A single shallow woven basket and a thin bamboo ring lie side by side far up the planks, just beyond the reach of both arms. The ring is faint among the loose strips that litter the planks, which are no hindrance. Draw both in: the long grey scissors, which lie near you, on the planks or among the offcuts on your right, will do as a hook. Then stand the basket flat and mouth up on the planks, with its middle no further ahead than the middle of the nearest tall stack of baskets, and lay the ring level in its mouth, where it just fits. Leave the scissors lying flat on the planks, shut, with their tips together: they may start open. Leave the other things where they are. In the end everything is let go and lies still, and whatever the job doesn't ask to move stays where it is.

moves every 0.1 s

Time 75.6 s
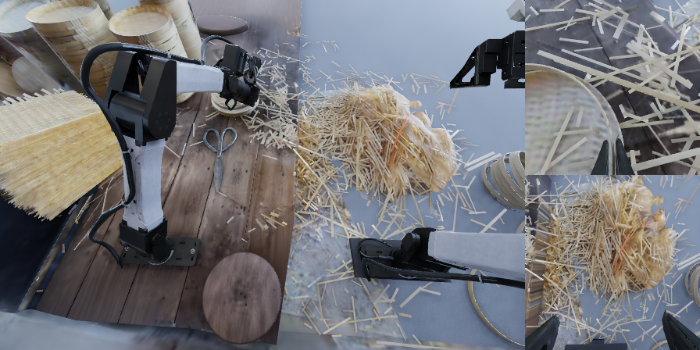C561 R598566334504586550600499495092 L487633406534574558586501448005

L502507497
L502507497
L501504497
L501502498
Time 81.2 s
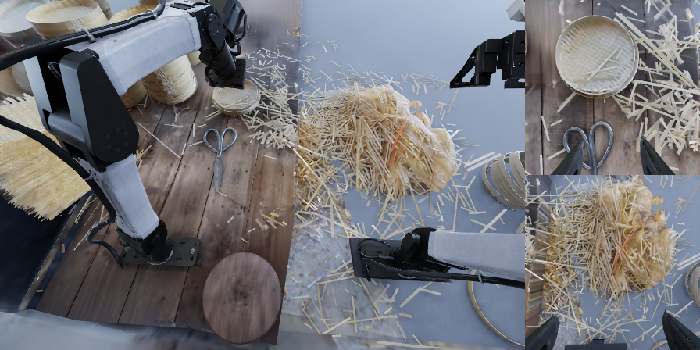C561 R598566334504586550600499495092 L473602382505587548599502487049

L500483501504500499500
L500484502504500499500
L500484502504500499500
L500484501504500499500
L500484501504500499500
L500484501504500499500
L500484501504500498500
L500484501504500498500
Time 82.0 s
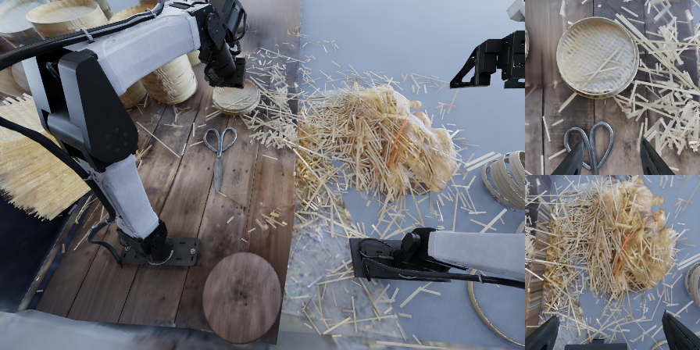C561 R598566334504586550600499495092 L473601382505587549599502487049

L500486501503500499500
L500488501
L500489502
L500491501
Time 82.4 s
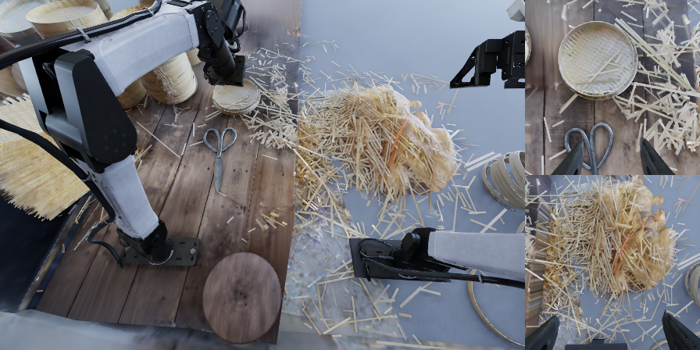C561 R598566334504586550600499495092 L473600383505586550599501487049

L500492501
L500492500
L500492500
L500492500
L500492500
L500492500
L500494500
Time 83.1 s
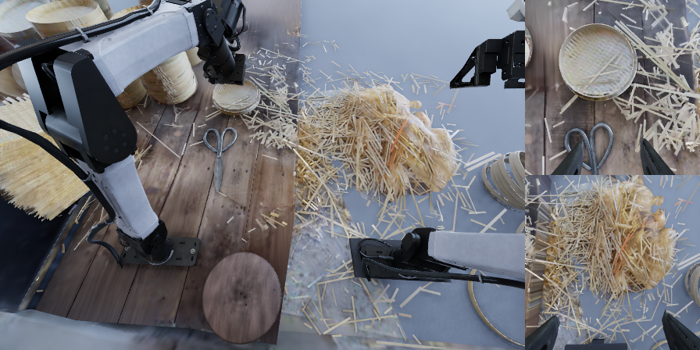C561 R598566334504586550600499495092 L474599383505586551599501487049

L500495500
L500496499
L500496500
L499497500
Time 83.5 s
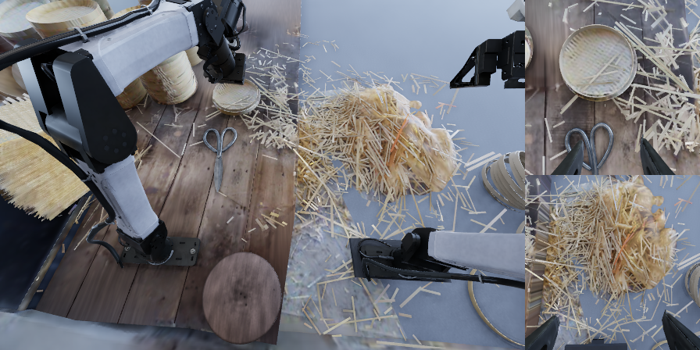C561 R598566334504586550600499495092 L474599383505586551599502487049

L499497499
L499498499
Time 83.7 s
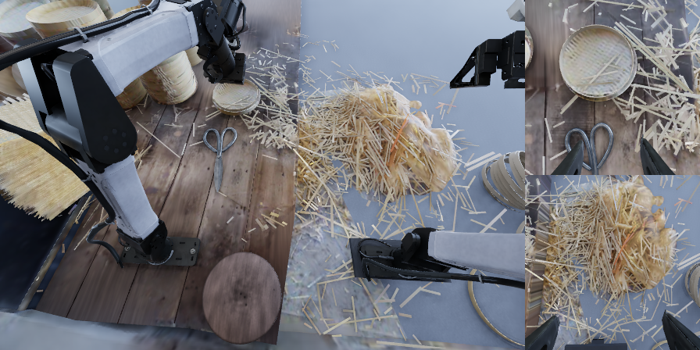C561 R598566334504586550600499495092 L474599383505586551599502487049

done
